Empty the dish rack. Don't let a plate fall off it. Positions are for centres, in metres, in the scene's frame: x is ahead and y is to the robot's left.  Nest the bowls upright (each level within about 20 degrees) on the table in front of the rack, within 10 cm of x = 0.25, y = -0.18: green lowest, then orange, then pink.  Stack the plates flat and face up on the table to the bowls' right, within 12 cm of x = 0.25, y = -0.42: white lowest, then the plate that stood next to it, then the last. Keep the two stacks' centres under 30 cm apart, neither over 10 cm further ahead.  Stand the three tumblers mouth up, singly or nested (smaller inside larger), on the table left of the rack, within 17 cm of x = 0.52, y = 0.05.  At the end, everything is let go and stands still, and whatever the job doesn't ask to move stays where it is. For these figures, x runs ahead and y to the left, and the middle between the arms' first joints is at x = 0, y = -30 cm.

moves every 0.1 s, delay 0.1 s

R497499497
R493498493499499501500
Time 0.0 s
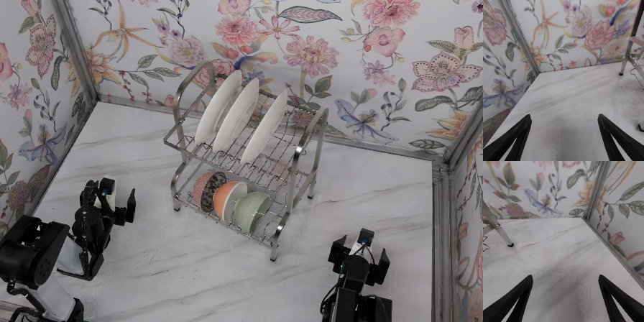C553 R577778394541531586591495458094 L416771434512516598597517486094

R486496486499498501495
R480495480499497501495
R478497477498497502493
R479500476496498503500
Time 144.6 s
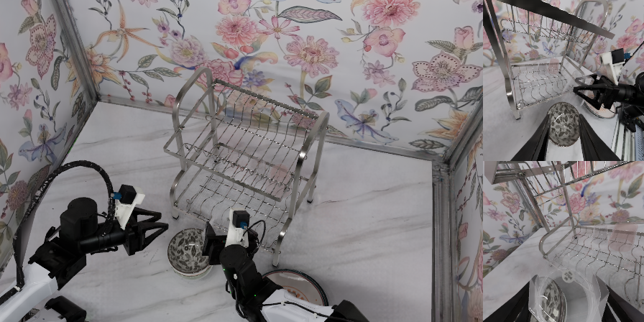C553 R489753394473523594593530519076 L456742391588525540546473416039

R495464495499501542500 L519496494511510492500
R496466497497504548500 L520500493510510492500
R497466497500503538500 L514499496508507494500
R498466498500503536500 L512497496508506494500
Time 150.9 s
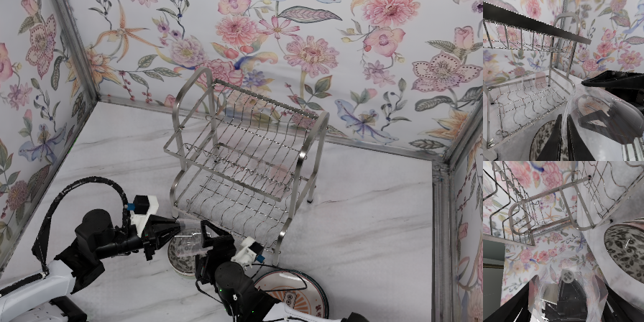C553 R476744384456512589478595476076 L467743389595507531532481407008

hold
hold
hold
hold
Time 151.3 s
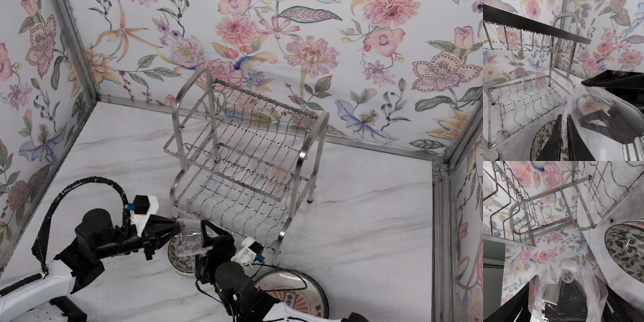C553 R476744384456512589478595476076 L467743389595508531532482407008

hold
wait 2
R500501500500500500518
R500501500500500500518
R500499500501500500512 L500500501496499498500
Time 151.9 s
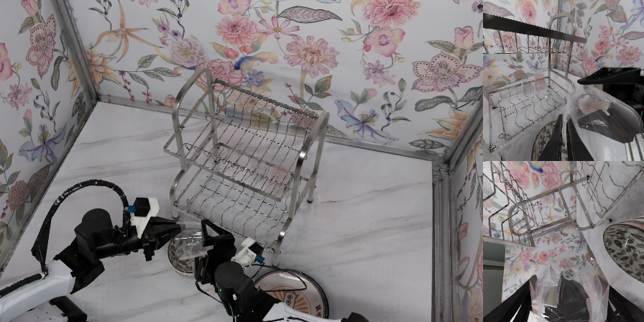C553 R476744384456513589476594475092 L467743387596507528529491405005

L499501504492497497505
L499501505491497497500
L499501505491497497500
L499501504491497497500
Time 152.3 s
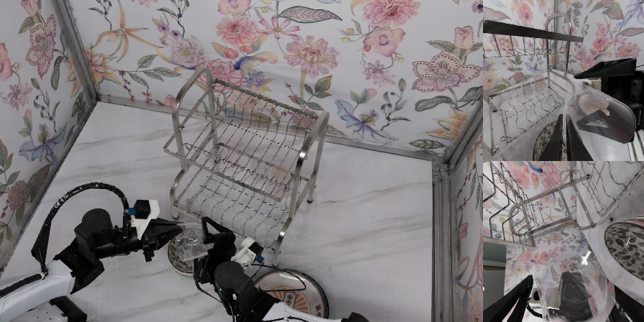C553 R476744384456513589476594475093 L467743387596507528529490405005

L500501504493497497500
R506502504501501498500 L500500503495498498500
R512503509500503498500 L499501503496498499500
R519505514500505497500 L492498499
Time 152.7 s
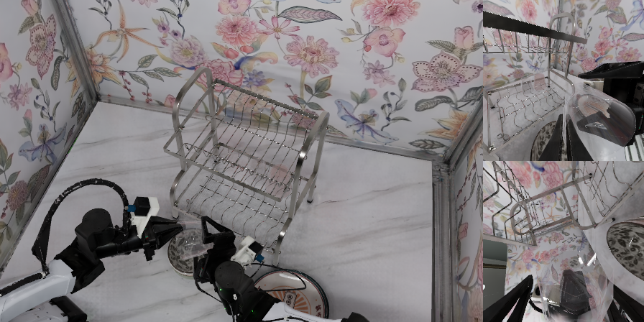C553 R476743384456511589476594476093 L467743388595507530530484406005

R527506519500507495500 L486496496
R525507515500505490500 L474496495498498501500
R519509508501500486500 L466498495495497503500
R510512499501495480495 L462507502489494506500
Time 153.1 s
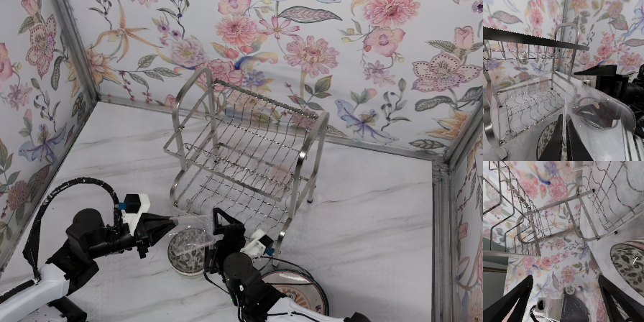C553 R483743390463512592480596480093 L460738389593503536536485408005

R506513495501491476495 L463515507484491509500
R503514493499492480500 L477516505485495508500
R503517492499492479500 L477511506485494508500
R502518492499491477500 L474509510485492507500
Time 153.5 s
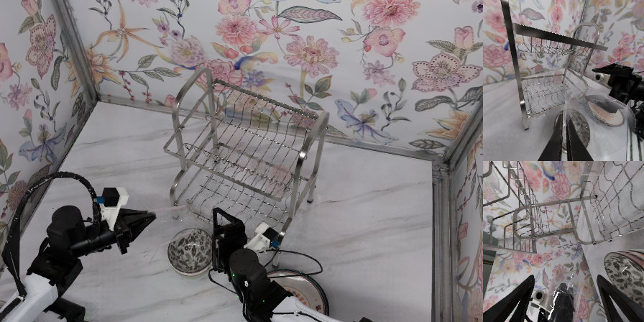C553 R484743390458515590497598482089 L449741394587514547549476416005

R504516493499493480500 L477505508488493506500
R504515493499492479495 L475505510488492507500
R504514492499491477495 L473506510487492507500
R504512493499492481500 L477504508489494506500
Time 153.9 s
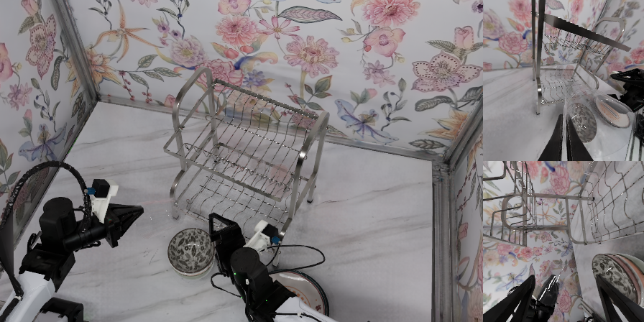C553 R484747388455522587517597484084 L439742400578524557562470428005

R503510493500492480500 L475505510488493506500
R503508494500491479500 L475507509487493507500
R503506495500493482500 L479504507489494506500
R504506494501492481495 L476504509489492506500
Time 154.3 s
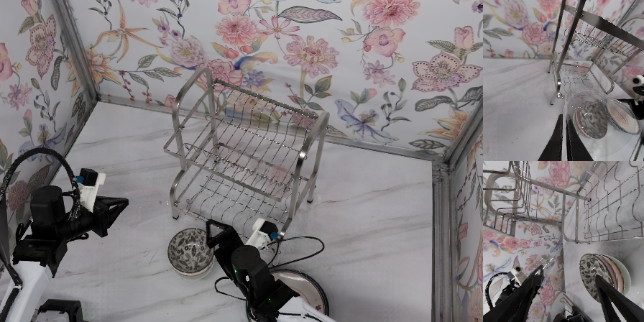C553 R484749387453529583536593488084 L430744406568536564573465441005

R504508493501491479495 L472507511487490507500
R504508494500493482495 L475504509489491506500
R504507494500492480494 L474503513489490507500
R504507493501491478495 L474506514487489507500
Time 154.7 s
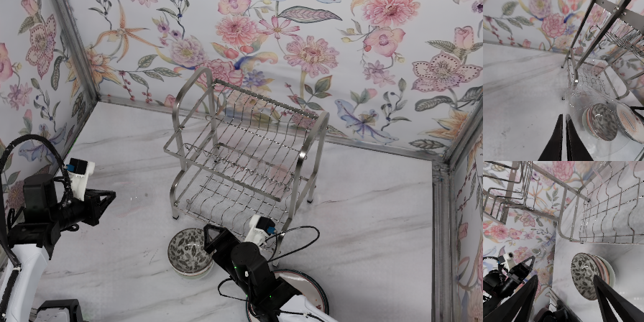C553 R484751385452535580551586493076 L422746412559546566581463454005

R505508492501490475495 L476509520485488508500
R506509491501489473500 L480510523485488508500
R507510491501489472500 L491512523485490508500
R507511490501488472500 L498512524485492508500
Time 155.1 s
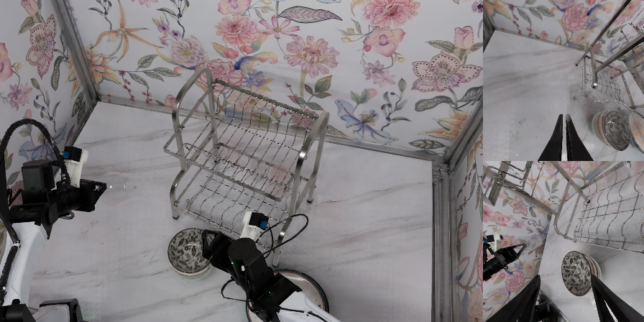C553 R484752384453544576570572502072 L415749421546560566589464471005

R507513490501488472495 L503512525486493507500
R508514490501488471495 L502511526486492507500
R511517493500488471490 L501511525486491507500
R514520496500489470490 L502511525486491507500
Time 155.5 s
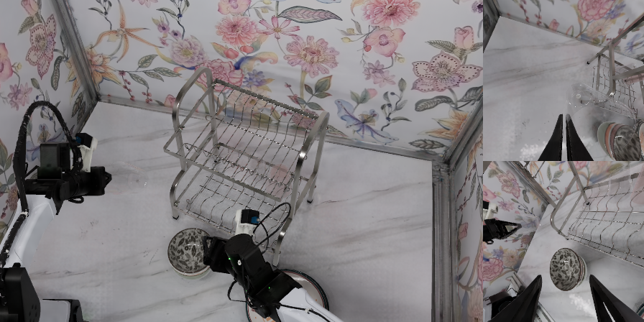C553 R485753383455552573584552514064 L417753431537571560593467482005

R519525501500489470490 L502511525486491507500
R523528504500489470490 L502512524485491507500
R527528507500490470490 L502513523485491507500
R525527507500489471490 L502513522484492507500
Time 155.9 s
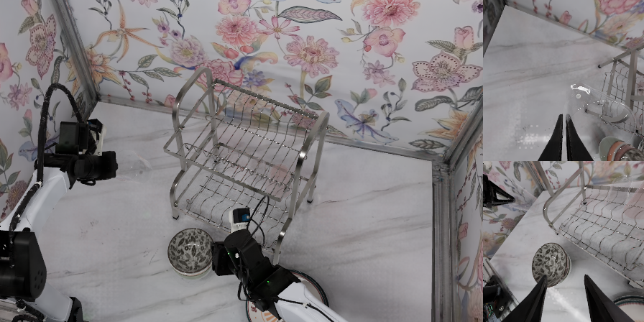C553 R490760385463561570593527525049 L418757442527580554596472494005

R519527508500489474490 L502514520484492508500
R516527510500490477490 L502515519483492508500
R509529513499493483490 L502516517482492508500
R503529516500495488490 L501517516481492508500
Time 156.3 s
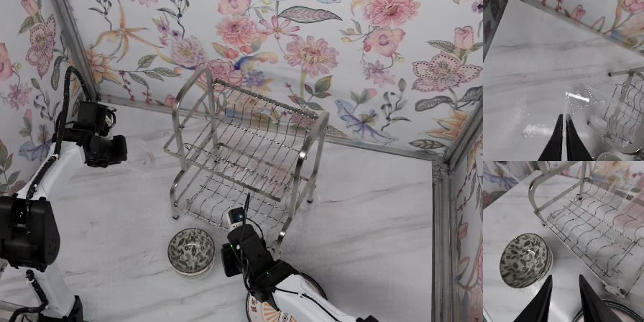C553 R495768388471568567593506535034 L420760453517587547597478505005

R497527519500497494490 L501517515481492508500
R493525521501499498490 L501518512480492508500
R494519521501501500490 L501520508480492508500
R494513520502501501490 L500522503480493508500
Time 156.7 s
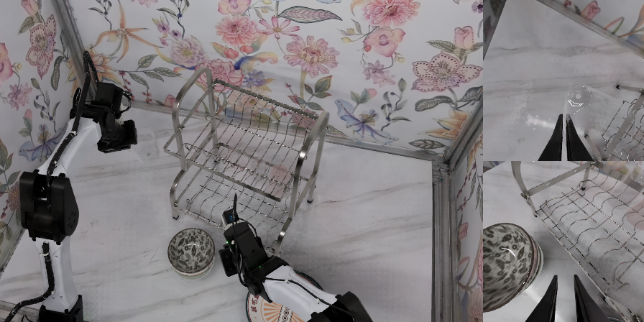C553 R493779393474571565592499538019 L422764466510592538597484515005

R498504519502501502490 L498527494482495507500
R500498518502501502494 L497531488484496506500
R501497513 L496524482486498505500
R501498509 L497522483489499504500
